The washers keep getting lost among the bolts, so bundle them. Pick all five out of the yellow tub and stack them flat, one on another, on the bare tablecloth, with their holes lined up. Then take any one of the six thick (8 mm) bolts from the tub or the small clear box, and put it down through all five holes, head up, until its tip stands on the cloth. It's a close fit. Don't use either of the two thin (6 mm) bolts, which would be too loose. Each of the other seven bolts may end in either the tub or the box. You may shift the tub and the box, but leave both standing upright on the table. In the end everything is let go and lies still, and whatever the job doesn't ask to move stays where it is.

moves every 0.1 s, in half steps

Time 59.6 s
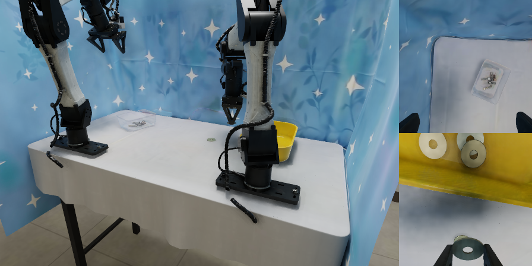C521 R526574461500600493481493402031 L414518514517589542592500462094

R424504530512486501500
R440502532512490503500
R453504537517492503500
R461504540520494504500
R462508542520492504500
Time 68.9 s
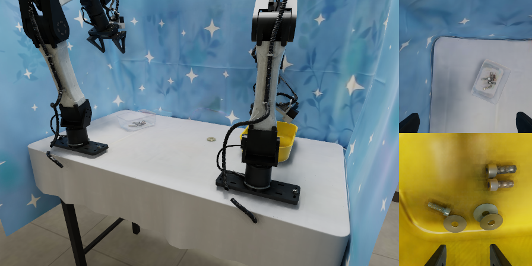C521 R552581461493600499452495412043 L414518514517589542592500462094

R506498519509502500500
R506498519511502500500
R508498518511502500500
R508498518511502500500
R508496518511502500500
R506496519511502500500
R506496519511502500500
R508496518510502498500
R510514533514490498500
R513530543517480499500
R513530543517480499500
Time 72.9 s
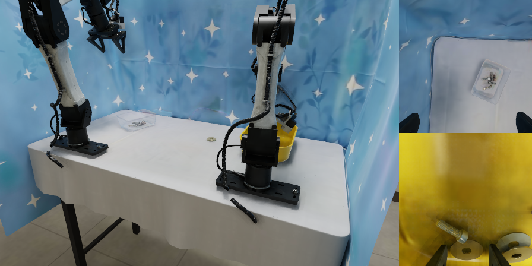C521 R553591465492600501469498405040 L414518514517589542592500462094

R503500507504502498491
R502500505502500499491
R502500504502502499491
R501500502500502500491
R501500502500500500495
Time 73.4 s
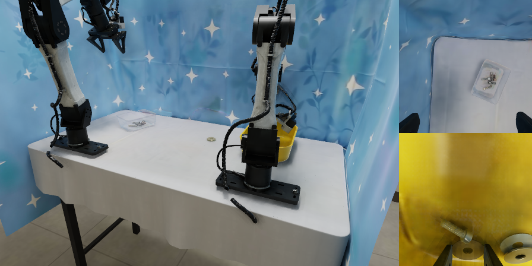C521 R553591466492600502469500405031 L414518514517589542592500462094

R503500501500500500495
R503480501500502500495
R503460501500500500506
R511422500500496500500
R521384502500494500500
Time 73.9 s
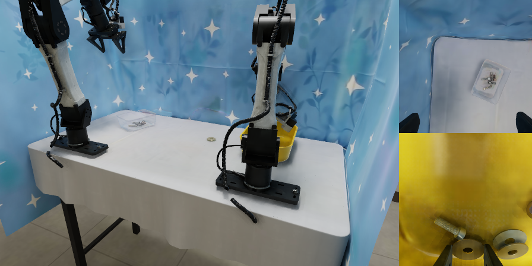C521 R553589465492600499470496405031 L414518514517589542592500462094

R497370508505486498500
R469374503505478498500
R432408491503476497500
R411436492501476497500
R410456495501482497500
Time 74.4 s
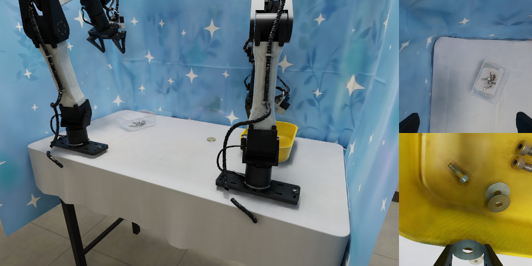C521 R544576466492600498484496401031 L414518514517589542592500462094

R416462499503488497500
R420462499505492496500
R421462501506494495500
R421470501506494495500
R426478501506496495500
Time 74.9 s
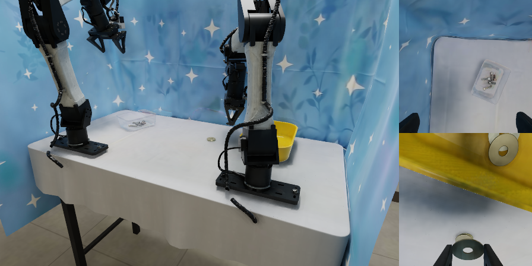C521 R526576465493600495497495400031 L414518514517589542592500462094

R435482503506496495500
R452484506506500495500
R467494510506502495500
R478502514506502495500
R482510515506502495500
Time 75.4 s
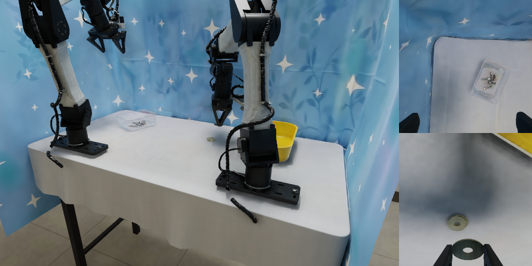C521 R516576464493600494502494400031 L414518514517589542592500462094

R485514516506502495500
R487514515506502495500
R489510514506502495500
R489510514506502495500
R491510513506500495500
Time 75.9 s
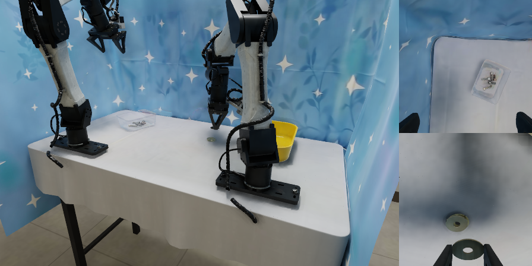C521 R513580464494600494504494400031 L414518514517589542592500462094

R491510513506500495500
R495506513506502495500
R498500514506504495500
R499498513506504495500
R501496513506504495500
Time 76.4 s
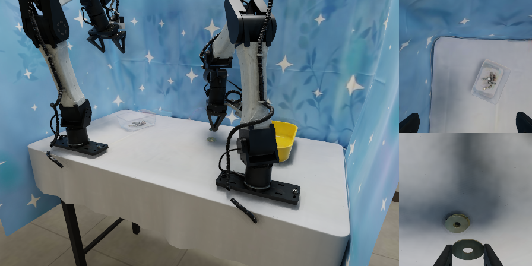C521 R512581464494600494505495400031 L414518514517589542592500462094

R501496513506504495500
R501496513506504495500
R501496513506504495500
R500496511506504495500
R500496511505504496500
R501496508505504498500
R501496508
R501496508
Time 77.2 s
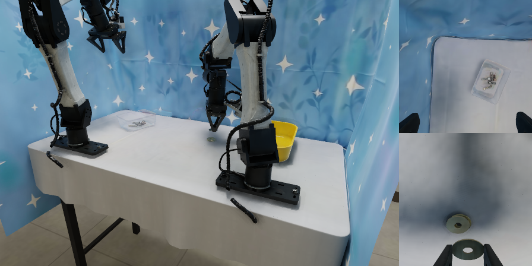C521 R512581464495600495504495400031 L414518514517589542592500462094

R502494510
R502494510
R499508513505502498500
R498520519505502496500
R496528520505502496500
R496528520505502496500
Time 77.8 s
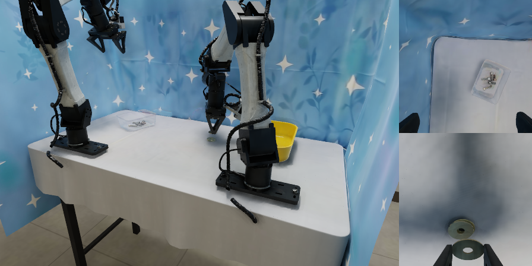C521 R511585465495600495504495400031 L414518514517589542592500462094

R498520519507502497500
R498512519507502497500
R498512516507502497500
R498514514505502498500
R499518512505502498500
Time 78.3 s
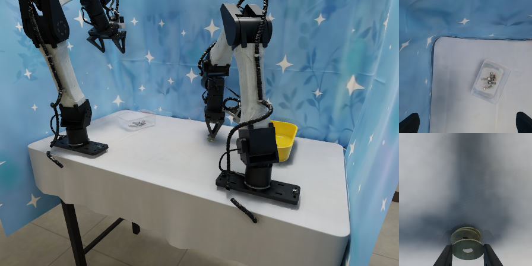C521 R511588466495600496504496400031 L414518514517589542592500462094

R499512512505504498500
R500506511505504498500
R499500512505502498500
R498498510
R497498508503502501500
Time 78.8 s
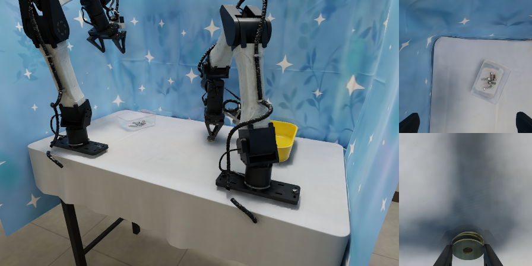C521 R511590467495600497504497400031 L414518514517589542592500462094

R496498506
R497498508
R497498508
R497498508
R497498508
R497496508
R497496508
R498496505
R499496507
R499496507
R498496505
R498496505
R498496505
R498496505502502499514
R498496505502502499513
